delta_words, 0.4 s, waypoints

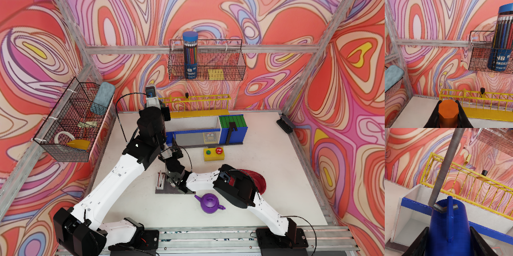R -112 716 507, -15 -9 98, 91 -39 10, 46. L -144 453 514, -18 -1 98, 98 0 18, 17. Camera 891, 0 77 64, 100 0 0

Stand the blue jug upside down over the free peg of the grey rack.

R right 28 up 19 away 2 tipnear 3 cw 1 tipleft 1 close 5 L right 1 down 1 tipaway 0 close 17
